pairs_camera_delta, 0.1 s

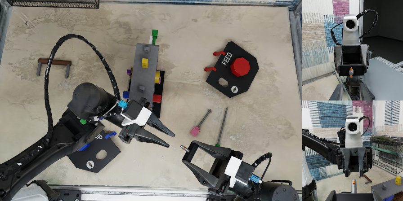R 93 117 633, -85 -52 -6, 49 -83 28, 45. L 33 82 638, 87 45 -20, -49 83 -25, 19. Camera 1002, 1 -30 -95

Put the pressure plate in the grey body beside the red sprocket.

R: grip=-45 | L: position x=+0 y=-2 z=+3 rotation rx=-0.8 ry=-0.9 rz=+0.0 grip=+1
